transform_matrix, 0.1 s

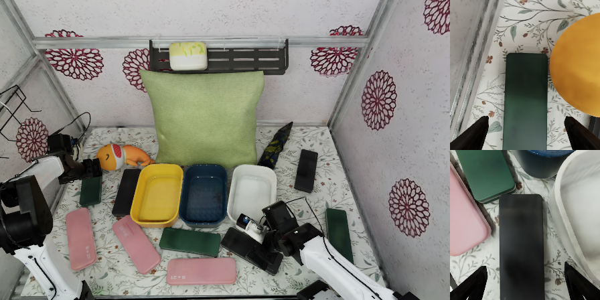R 181 -170 67, 25 39 -89, 85 -52 1, 86. L 460 441 69, 46 11 -88, 24 -97 0, 86. Camera -108 -69 878, 64 -1 -77, -2 -100 0
right matrix: 0.457 0.855 0.246 0.181 0.762 -0.519 0.387 -0.170 0.459 0.011 -0.889 0.067; gripper: 0.086
left matrix: 0.855 0.240 0.459 0.460 0.211 -0.971 0.115 0.441 0.473 -0.002 -0.881 0.069; gripper: 0.086

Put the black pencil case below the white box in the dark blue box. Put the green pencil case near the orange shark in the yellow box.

right matrix: 0.454 0.860 0.233 0.176 0.763 -0.510 0.398 -0.170 0.461 -0.003 -0.888 0.065
left matrix: 0.864 0.241 0.441 0.458 0.215 -0.971 0.109 0.443 0.455 0.001 -0.891 0.065
